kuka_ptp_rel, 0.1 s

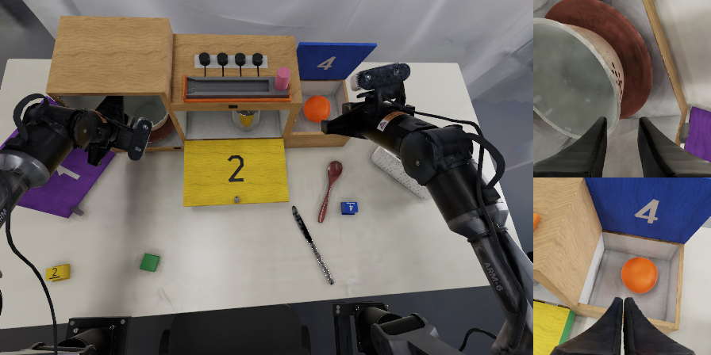R joints 11 87 -70 3 33 -3, 423 -221 256, 69 13 -71, 19 -98 0, 0. L joints -7 106 -75 6 36 103, 457 253 127, 47 2 -88, -81 41 -42, 21. Camera 150 -6 707, 29 -10 -95, -5 -99 9

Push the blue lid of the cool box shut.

R: PTP_REL {A1 -0.70, A2 4.41, A3 -7.02, A4 0.41, A5 1.13, A6 -0.14}
R: GRIP(0.5)
L: PTP_REL {A1 -0.32, A2 -1.81, A3 2.96, A4 -0.88, A5 -1.02, A6 -6.67}
L: GRIP(21.4)
